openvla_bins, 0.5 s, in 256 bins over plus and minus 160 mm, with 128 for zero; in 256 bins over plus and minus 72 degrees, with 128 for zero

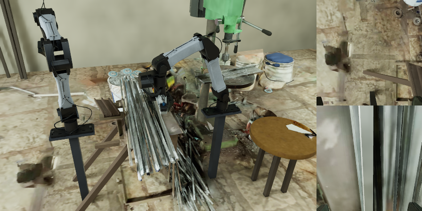R 9 25 1280, 1 86 50, -98 10 -15, 78. L -529 -265 1317, -11 52 85, 97 -15 22, 92. Camera 686, 0 -86 -50

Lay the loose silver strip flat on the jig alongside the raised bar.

129 137 134 128 128 128 141 128 128 128 128 128 128 255
